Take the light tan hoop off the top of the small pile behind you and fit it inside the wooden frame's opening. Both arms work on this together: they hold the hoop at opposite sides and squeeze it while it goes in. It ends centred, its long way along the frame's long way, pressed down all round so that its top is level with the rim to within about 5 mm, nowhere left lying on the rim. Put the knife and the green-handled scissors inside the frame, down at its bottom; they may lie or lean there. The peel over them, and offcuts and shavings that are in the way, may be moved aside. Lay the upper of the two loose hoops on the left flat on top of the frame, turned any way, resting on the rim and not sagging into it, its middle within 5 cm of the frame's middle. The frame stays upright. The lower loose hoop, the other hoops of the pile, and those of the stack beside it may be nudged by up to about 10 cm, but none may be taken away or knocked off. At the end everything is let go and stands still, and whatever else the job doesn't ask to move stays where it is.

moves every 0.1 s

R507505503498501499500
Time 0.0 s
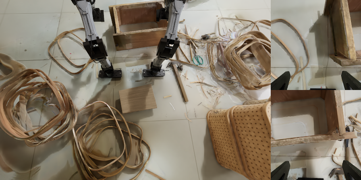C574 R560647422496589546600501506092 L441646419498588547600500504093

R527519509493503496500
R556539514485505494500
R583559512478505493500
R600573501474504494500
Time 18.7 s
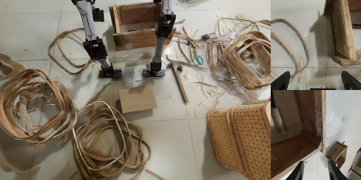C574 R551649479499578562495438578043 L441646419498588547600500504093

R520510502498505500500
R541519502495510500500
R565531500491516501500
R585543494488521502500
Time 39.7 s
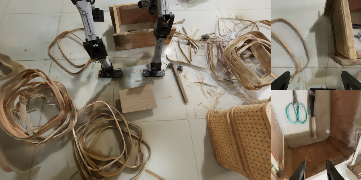C574 R543660459498594533494467594037 L440646419497588547600500506093

L473508493497481498500
L463513488495473497500
L454518483494466496500
L447522476492460495500
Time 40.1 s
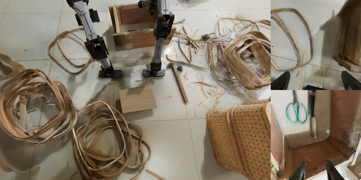C574 R543660459498595533494467594037 L429649415488590542594498533093

L442523469492454495500
L439524460492449495500
L439526450493444495500
L440526439493439495500
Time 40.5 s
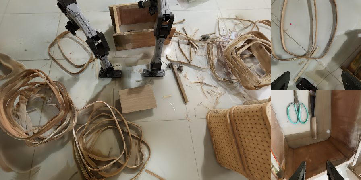C574 R543661459498595532494468594037 L409655402474593525564497577093

L444526430493436495500
L449526421493433496500
L458526413493431497500
L468526406492429498500
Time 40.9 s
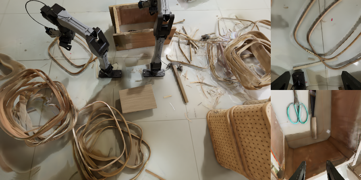C574 R543661459498595532494468594037 L391663377471596498497501600093

L479524400491428500500
L491523397490427501500
L504522396489427501500
L517520398488427502500
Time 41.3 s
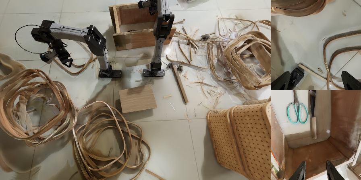C574 R543661459498595532494468594037 L388670343484595472428508569093

L529519402486429502500
L540516408484431502500
L549514415483433501500
L556513423482436501500
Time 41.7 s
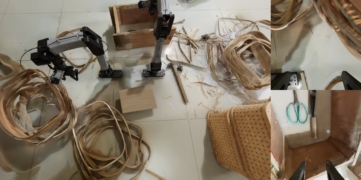C574 R543661459498595532494468594037 L400675313511590458401512500093

L562512432481439500500
L566510443481443498500
L566508452481447497500
L565506461481451496500
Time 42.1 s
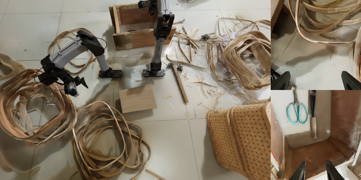C574 R543661459498595532494468594037 L420678295538583460420508441093

L563505469481456496500
L559504476483461495500
L554504482485466494500
L547503487487471493500
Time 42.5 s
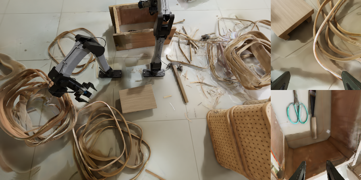C574 R543661459498595532494468594037 L438680287555577468452499412093

L539503491489477493500
L530502494490482494500
L521501496493488495500
L513501497496493495500
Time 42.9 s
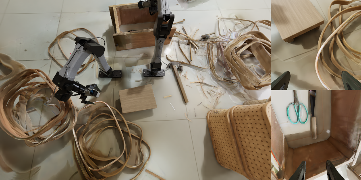C574 R543661459498595532494468594037 L446680285562574473468492405093

L509501498498497495500
L507501499499498495500
L507501499499499496500
L507501499499499496500
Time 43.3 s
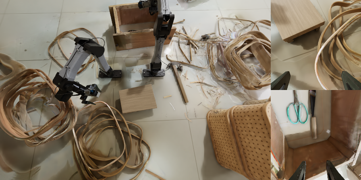C574 R543661459498595532494468594037 L446680285563573473470491405093

L507501500499499496500
L505501500499500497500
L503501499
L502500499
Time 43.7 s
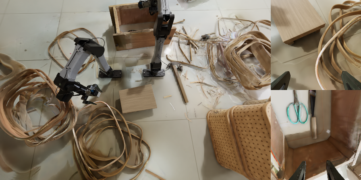C574 R543661459498595532494468594037 L448680285565571473470491405093

hold
hold
hold
hold
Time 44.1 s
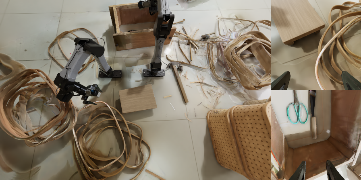C574 R543661459498595532494468594037 L448680285565571473470491405093

L500504500501500500460
L500508500502500500460
L500517499503500499460
L500525498504500499475
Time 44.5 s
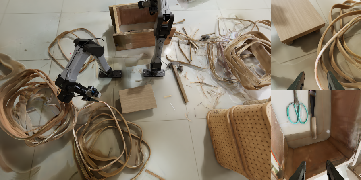C574 R543661459498595532494468594037 L448684284566571473471491405036

L500531499506500499487
L500532499507501499500
L500533500507501500500
L499532500507501500500
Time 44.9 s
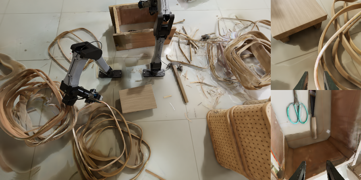C574 R543661459498595532494468594037 L448694283567570475471494405029

L499522502506501500500
L499519503505501500500
L499518502504501501500
L499518502504500501500
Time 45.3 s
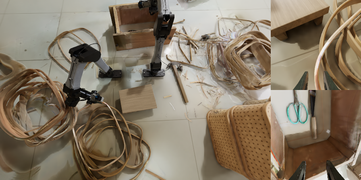C574 R543661459498595532494467594037 L448701282567570477470497405029

L499516503504500501500
L498514503503500501500
L498513503503501501500
L498512503503501501500
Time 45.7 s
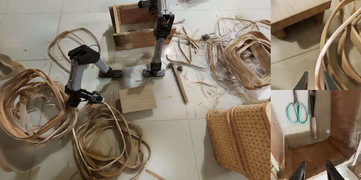C574 R543661459498595532494467594037 L449704283567570477471497404029

L498510503503500501500
L498510503503500501500
L497510502
L498508502
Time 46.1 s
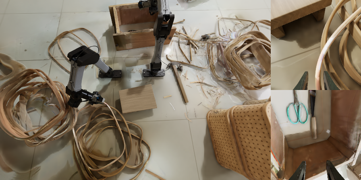C574 R543661459498595532494467594037 L449707283568570478470498404029

L498506502
L498504503
L498504503
L498504502
L498503502
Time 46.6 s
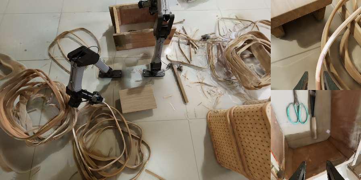C574 R543661459498595532494467594037 L449707283567571478471498404029

L498503502
L498502501
L498501501
hold
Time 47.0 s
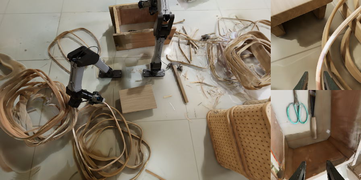C574 R543661459498595532494467594037 L448708283567571479471499404029

hold
L499500500500501501471
L499500500500501500471
L499500500500501500490
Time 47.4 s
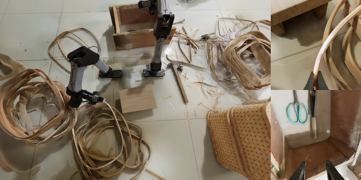C574 R543661459498595532494467594037 L448708283566572480472500404008

L500498499499501499493
L500498499499501499493
L500498499499501499493
L500498499
L500498499
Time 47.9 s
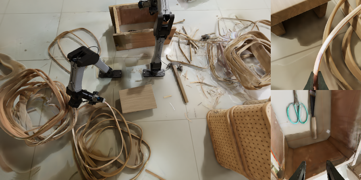C574 R543661459498595532494467594037 L448708283566572480471500404008

L501498499
L501498499
L501498499
L501499499
L501499499
L501499499
L501498499
L501498499
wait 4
L502499497
L504498495
L508498490498499499493
L510498486
L513497483497498498493
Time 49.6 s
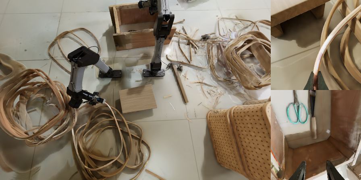C574 R543661459498595532494467594037 L449708282566572479469500405008

L515496482497498498493
L517495479496497497493
L519494478495496497493
L516495481495495497493
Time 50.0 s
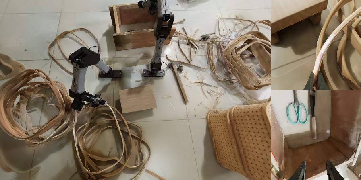C574 R543661459498595532494467594037 L454707278569569478470499405008

L511496482495496499493
L505497482496498500493
L504497483496498501493
L503498483497498501493
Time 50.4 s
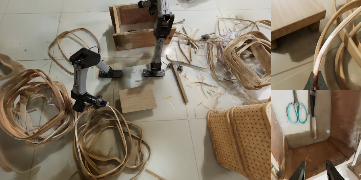C574 R543661459498595532494467594037 L457707275571566476471497404008

L501498484497498502493
L502498484497497502493
L502498484496497503493
L502498484496497503493
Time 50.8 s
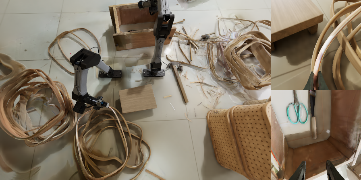C574 R543661459498595532494467594037 L459706273572565476471496404008

L500499486497498503493
L499499488497498503493
L498499489498498503493
L498499490498498503493
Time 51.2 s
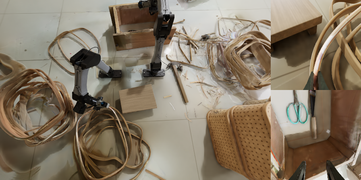C574 R543661459498595532494467594037 L459706272572565475471496404008

L498500490498498503493
L498500490498498504493
L498500493498498503493
L498501496499499503493
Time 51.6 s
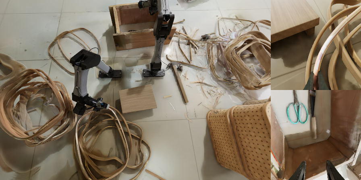C574 R543661459498595532494467594037 L459705270572565475472494404008

L497502498
L498502499
L498502500
hold
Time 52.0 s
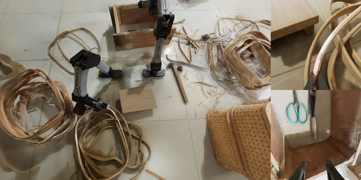C574 R543661459498595532494467594037 L459706270571566475472494404008

hold
hold
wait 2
R503499501500503502493 L502500499
R507499502501505504493 L503499498500499500493
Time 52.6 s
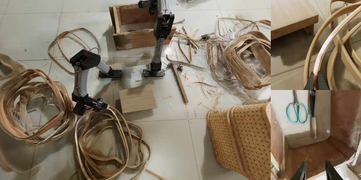C574 R543661459498594533495467594032 L459706269570566475473493404008

R516497505502511507500 L506497496500498500493
R522496506503515510500 L507494494
R525495507503519513500 L508486493501498499493
R525494506504520514500 L508478494
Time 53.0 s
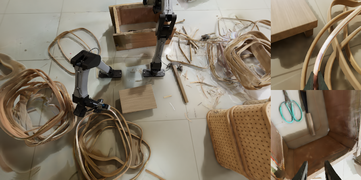C574 R552660462495593537514464592031 L461703267571567477476492403008

R523494507504520515500 L507468495
R522494506503520515500 L507460497
R514496503502515512500 L504465498
R512496504502513511500 L503459497497502501493
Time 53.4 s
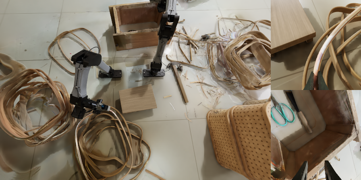C574 R560658463492591541536464586031 L462695266572566479477495403008

R513496505503513511500 L503455499
R514496505503513511500 L503455499
R516497505502514511500 L502452498496501501493
R515496505502515511500 L502451499497501500493
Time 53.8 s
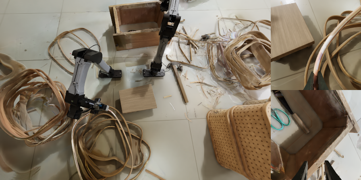C574 R566657465490588545551465579031 L463683265572567479476495403008

R515496506503514511500 L503452500497501500493
R517496507503515512500 L498451500494502501493
R519497507503516513500 L493450502492504501493
R516498507502514511500 L492457502492504501493
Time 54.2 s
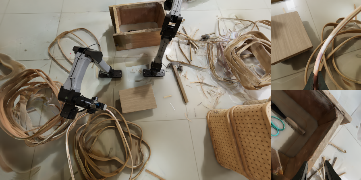C574 R573656466489585551567468567031 L462670265571567477476492403008

R516498508502514511500 L484459503489506501493
R517499509502515512500 L476460504487508501493
R517499510502514511500 L477463505487508501493
R520499511502515512500 L477460506485508502493
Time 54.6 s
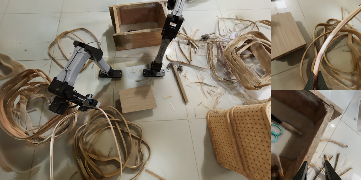C574 R579654467489583555579474555031 L454661264566566465468482407008

R521499514503516513500 L478460507484508502493
R518501514503514511500 L481465506486507501493
R519502514502515512500 L487470506488505501493
R519502513502515512500 L492475505491503500493
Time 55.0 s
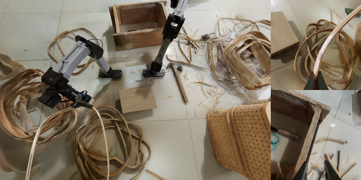C574 R585652469491580559589480541031 L448653265562563453462471412008

R519503513502514511500 L494479505492503500493
R517503512501512510500 L497482505494502500493
R515503512501511509500 L500485506495501500493
R513503511501509509500 L501487505496500500493
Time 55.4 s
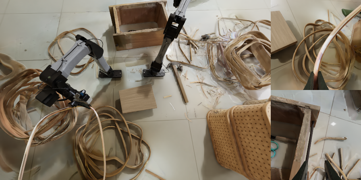C574 R590652470492578562595487528031 L446652265561562451461469413008

R512504510501508508500 L501487505496501499493
R511503511502507507500 L501488505496501499493
R508503510501505505500 L501488505496501499493
R508504510501505505500 L502490505497501499493
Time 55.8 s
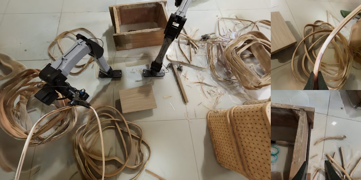C574 R593651471493577564597492521031 L446650266561561449461467414008

R509505510501505505500 L502493503
R510505509500505504500 L501498502
R508506508500504503500 L500501500
R505506508500502502500
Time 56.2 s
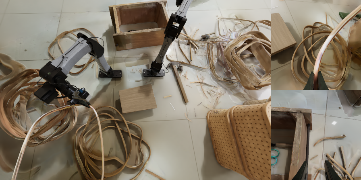C574 R594651472493576565598494517031 L446648266561560448460465415008

R504506507
R503507506
R503507506
R503507506
R503507506
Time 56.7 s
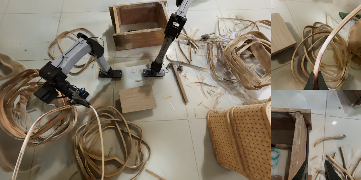C574 R595652473493576565599495516031 L446648266561560448460465415008

R502504504
R501499502
R500496501
R500497501
